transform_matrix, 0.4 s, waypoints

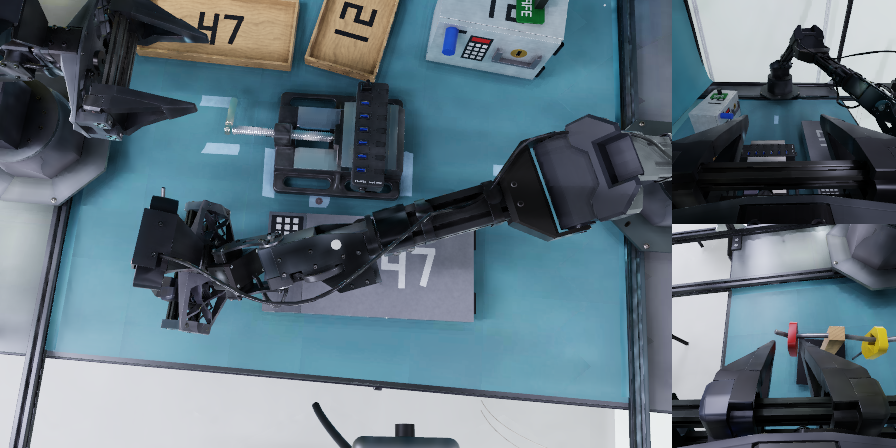R -190 238 125, -3 80 -60, 100 -3 -9, 23. L -4 176 297, -1 -100 -2, -100 1 3, 70. Camera -250 14 790, 20 1 -98, 8 -100 1
right matrix: 0.088 0.996 -0.027 -0.190 0.604 -0.032 0.797 0.238 0.793 -0.086 -0.604 0.125; gripper: 0.023
left matrix: 0.025 -1.000 -0.009 -0.004 -0.024 0.008 -1.000 0.176 0.999 0.025 -0.024 0.297; gripper: 0.070

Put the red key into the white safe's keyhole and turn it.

right matrix: 0.086 0.996 -0.015 -0.187 0.624 -0.042 0.781 0.246 0.777 -0.076 -0.625 0.100; gripper: 0.022
left matrix: 0.023 -1.000 -0.010 -0.005 -0.024 0.009 -1.000 0.176 0.999 0.023 -0.024 0.297
